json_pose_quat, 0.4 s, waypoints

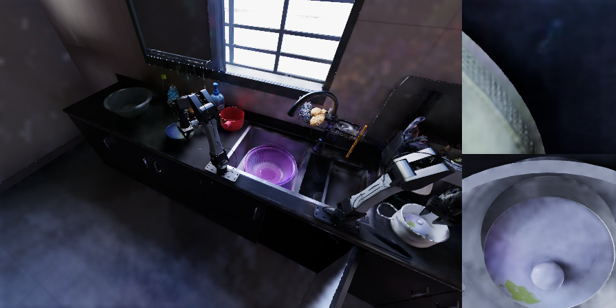R 115 -614 315, 4 3 -100, -34 -94 -5, 45. L 98 625 265, -7 2 -100, -41 -91 1, 8. Camera -573 -56 1068, 61 33 -73, 47 -88 -1
{"right": {"position": [0.115, -0.614, 0.315], "rotation": [0.021, -0.984, 0.174, -0.019], "gripper": 0.045}, "left": {"position": [0.098, 0.625, 0.265], "rotation": [0.001, -0.977, 0.212, 0.035], "gripper": 0.008}}

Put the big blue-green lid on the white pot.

{"right": {"position": [0.116, -0.619, 0.347], "rotation": [0.005, -0.984, 0.174, -0.027]}, "left": {"position": [0.104, 0.635, 0.286], "rotation": [0.026, -0.976, 0.215, 0.033], "gripper": 0.000}}
